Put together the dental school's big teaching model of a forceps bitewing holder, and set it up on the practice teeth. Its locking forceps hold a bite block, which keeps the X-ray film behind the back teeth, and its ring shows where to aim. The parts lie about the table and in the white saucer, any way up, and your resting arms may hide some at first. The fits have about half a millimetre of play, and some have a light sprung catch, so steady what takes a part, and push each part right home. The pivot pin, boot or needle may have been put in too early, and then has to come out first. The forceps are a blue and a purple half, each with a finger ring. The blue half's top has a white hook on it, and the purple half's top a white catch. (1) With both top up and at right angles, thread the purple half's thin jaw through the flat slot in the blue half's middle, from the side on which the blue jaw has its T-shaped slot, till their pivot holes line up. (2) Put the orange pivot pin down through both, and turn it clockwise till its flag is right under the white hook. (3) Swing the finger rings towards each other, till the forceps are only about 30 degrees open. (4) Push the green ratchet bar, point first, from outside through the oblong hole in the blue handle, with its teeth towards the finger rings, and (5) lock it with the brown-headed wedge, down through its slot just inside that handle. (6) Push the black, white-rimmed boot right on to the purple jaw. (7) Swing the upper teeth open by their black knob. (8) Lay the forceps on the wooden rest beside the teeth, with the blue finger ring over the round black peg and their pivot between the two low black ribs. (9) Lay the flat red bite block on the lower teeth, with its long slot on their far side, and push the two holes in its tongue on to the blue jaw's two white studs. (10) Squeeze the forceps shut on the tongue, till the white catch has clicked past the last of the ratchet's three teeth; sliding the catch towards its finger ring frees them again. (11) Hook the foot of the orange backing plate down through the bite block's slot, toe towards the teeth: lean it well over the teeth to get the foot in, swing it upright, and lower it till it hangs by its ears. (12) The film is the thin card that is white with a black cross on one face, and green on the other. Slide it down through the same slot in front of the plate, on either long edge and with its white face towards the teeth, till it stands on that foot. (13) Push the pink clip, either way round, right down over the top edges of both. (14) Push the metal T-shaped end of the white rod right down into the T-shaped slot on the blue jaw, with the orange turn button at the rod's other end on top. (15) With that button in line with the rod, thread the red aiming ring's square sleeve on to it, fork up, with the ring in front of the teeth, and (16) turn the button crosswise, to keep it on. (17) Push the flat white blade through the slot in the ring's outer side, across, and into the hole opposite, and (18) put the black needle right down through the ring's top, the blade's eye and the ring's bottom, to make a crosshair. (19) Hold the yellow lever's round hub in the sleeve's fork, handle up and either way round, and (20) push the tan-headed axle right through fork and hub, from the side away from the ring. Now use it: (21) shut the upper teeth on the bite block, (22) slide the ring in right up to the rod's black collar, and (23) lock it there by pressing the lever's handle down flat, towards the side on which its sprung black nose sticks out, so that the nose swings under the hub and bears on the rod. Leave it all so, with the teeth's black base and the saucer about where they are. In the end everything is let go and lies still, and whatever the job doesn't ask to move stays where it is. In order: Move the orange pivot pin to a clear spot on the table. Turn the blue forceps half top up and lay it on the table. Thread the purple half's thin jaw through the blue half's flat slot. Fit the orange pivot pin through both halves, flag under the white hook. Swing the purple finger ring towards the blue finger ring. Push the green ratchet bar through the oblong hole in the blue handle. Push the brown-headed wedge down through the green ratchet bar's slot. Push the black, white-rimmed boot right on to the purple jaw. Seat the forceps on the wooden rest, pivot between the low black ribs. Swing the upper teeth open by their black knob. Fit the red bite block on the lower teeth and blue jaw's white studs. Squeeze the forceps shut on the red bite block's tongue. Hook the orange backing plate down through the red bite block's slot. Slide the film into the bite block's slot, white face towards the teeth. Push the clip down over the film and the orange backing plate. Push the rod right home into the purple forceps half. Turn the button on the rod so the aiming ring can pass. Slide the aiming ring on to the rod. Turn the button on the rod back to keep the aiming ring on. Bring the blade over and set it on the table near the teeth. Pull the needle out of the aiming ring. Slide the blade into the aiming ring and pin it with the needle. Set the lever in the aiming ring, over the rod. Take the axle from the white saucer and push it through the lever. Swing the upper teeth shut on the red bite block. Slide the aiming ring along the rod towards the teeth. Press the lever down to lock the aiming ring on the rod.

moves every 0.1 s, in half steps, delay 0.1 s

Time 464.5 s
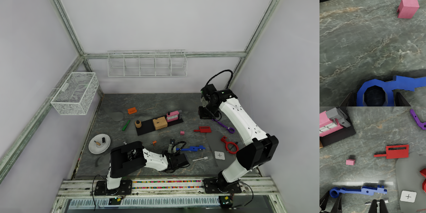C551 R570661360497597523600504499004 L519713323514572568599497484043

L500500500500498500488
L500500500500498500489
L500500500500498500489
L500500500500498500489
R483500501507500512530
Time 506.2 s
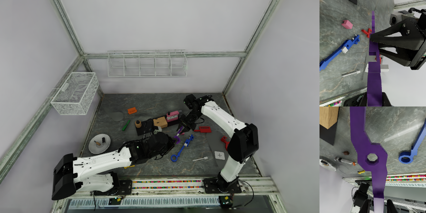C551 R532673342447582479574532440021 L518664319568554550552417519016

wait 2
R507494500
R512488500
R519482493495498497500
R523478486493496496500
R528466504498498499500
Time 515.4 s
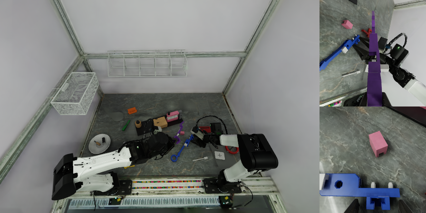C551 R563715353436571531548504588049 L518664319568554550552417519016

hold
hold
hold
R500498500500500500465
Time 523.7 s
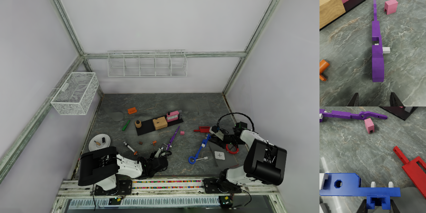C551 R588700346435570531547504588026 L502708319536565567585508447039

L504498498458502521500
L506490499455502521500
L502490494452502524500
L495496490448502529500
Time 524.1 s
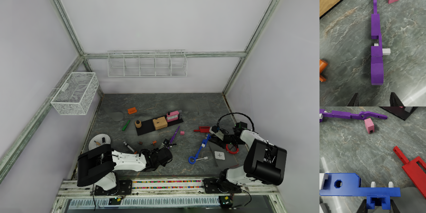C551 R588700346435570531547504588026 L504704322530577556585506447039

L490504486447502530500
L485512483445502534500
L480514480442502534500
L482508479443504533500
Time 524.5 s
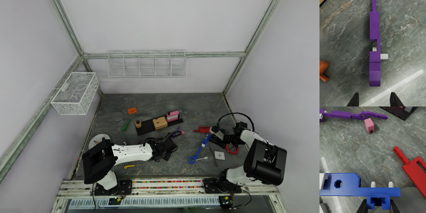C551 R588700346435570531547504588026 L506699324519591537585504447039

L486502481443504533500
L484502478450504530500
L478504474454504527500
L473506471458504525500
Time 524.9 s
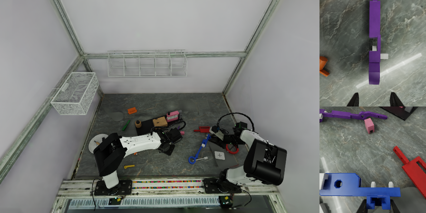C551 R588700346435570531547504588026 L507697326508598518585503447039

L474506474460504525500
L487504487468502517500
L496502495474502512500
L503502499478502508500
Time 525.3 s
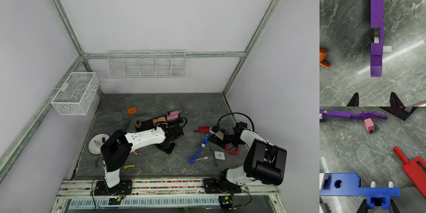C551 R588700346435570531547504588026 L507696326500600506585503447039

L503502502482502505500
L505504503484502506500
L505504503485500505500
L507506504485500505500
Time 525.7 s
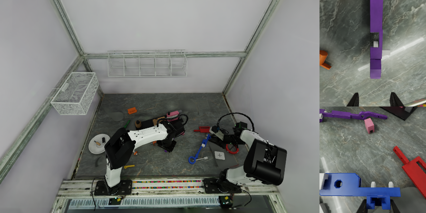C551 R588700346435570531547504588026 L509695329499600503585502447039

L503506502485500505500
L500506500488500504500
L498508496488500504500
L496508495491500503500
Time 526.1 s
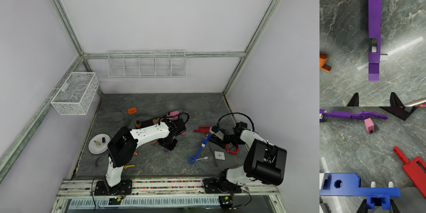C551 R588700346435570531547504588026 L509694330499600501585502447039

L498508496491500503500
L498508496491500503500
L498508496489500502500
L498508496492500502500
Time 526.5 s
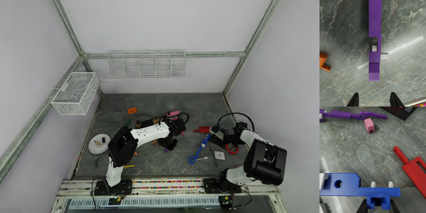C551 R588700346435570531547504588026 L510695330498600500585502447039

L498506496494502501500
L499502497
L501500498
hold
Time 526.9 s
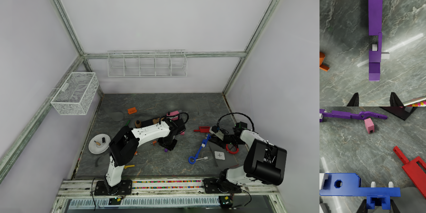C551 R588700346435570531547504588026 L509695329497600497585501447039

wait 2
L503516502
L505530503501500498500
L505540503
L503538502502500497500
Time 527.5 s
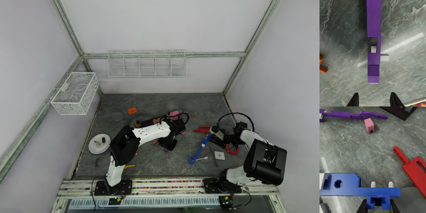C551 R588700346435570531547504588026 L510698330497600497584501446039

L500536500
L500530500
L498528499
L497528498500500500500
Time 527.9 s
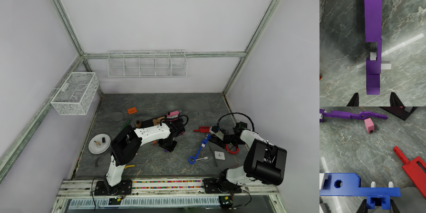C551 R588700346435570531547504588026 L510701329498600498584500446039

L497524498
L495524497
L493524496499500502500
L493522496
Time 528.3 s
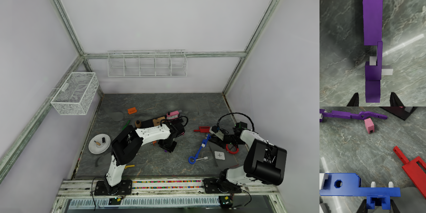C551 R588700346435570531547504588026 L509704329498600497584500446039

L495518497
L495514497
L495512497
L493512496
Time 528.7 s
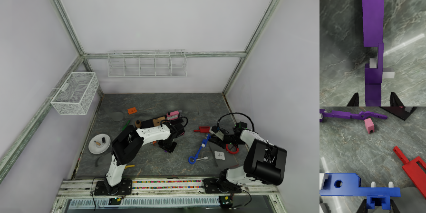C551 R588700346435570531547504588026 L509705329498600497584500446039

L495508497
L498504499
hold
hold
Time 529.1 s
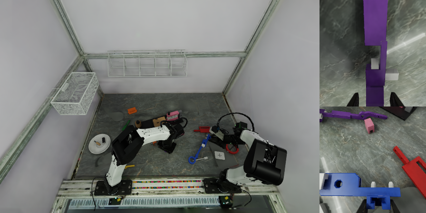C551 R588700346435570531547504588026 L509706329497600497584501446039

hold
hold
L498500499500498500467
L498500499500498500467
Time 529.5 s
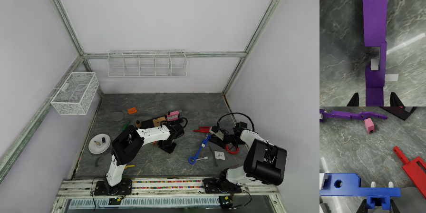C551 R588700346435570531547504588026 L509706329497600497584501446023

L500498500500500500484
L500498500500500500492
L500498500500500500492
L500498500500500500492
L509470497499494494490
L522442492496488488490
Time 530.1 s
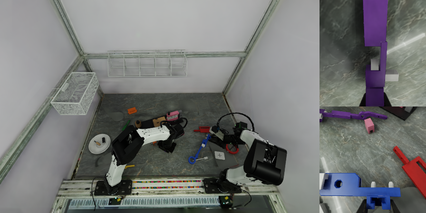C551 R588700346435570531547504588026 L509706329497600497584501446016

L534436491498486477490
L546434491501484469490
L554438494505484466490
L558446495508482462490
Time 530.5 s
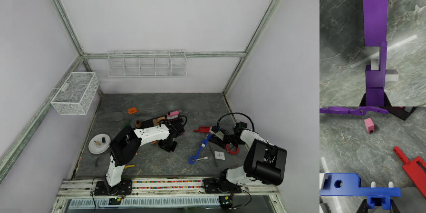C551 R588700346435570531547504588026 L512700328506600495588492453016

L565454487506480457490
L573452478505478451490
L575450484505478451490
L573450490506480454490
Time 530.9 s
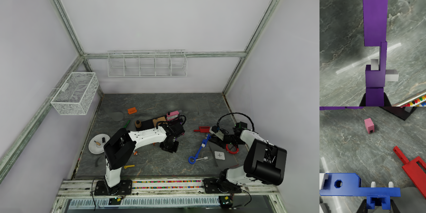C551 R588700346435570531547504588026 L517698324522597498590478461016

L569452497506482457490
L563456495505484458490
R510474511494502501490 L566452493506484457490
R519448522488506504490 L570448490507482452490
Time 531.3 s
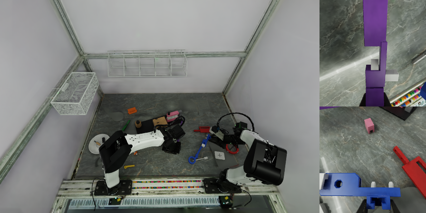C551 R588700346435570531547505588026 L522697321536593501589466469016

R527430529484506506490 L572444491508482450490
R529434540487512506490 L568444494507484452490
R523448538487516506490 L568442498509484453490
R521452545488520504490 L565442499508484455490
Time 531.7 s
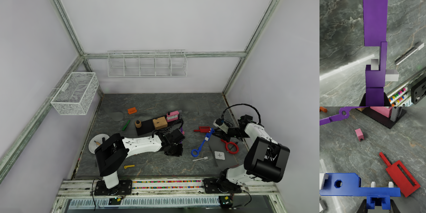C551 R593688353437570533551505586026 L527697318549587505585453476016

R527448555491522503490 L563440498508484455490
R522448562494526501490 L562438499509484456490
R515452562494530501490 L559438500509484456490
R511454561494532501490 L559436500510484454490
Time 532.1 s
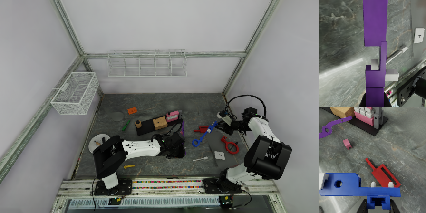C551 R597680361441570539560506579026 L532696315560580508579442481016

R510448570498534499490 L558436502510484454490
R506450568501534498490 L557434503510484454490
R501456562504536498490 L557432503510484454490
R495462556507536497490 L556430502510482454490
